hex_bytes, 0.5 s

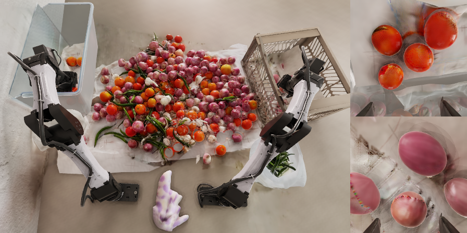R 566 781 441, 26 89 36, 79 2 -62, 61. L -460 737 399, -8 99 14, -1 -15 99, 67. Camera 837, 1 94 34, 100 -1 0

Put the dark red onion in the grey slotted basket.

8457CD6A780883896C53B7EC8E55476AC8D6805442
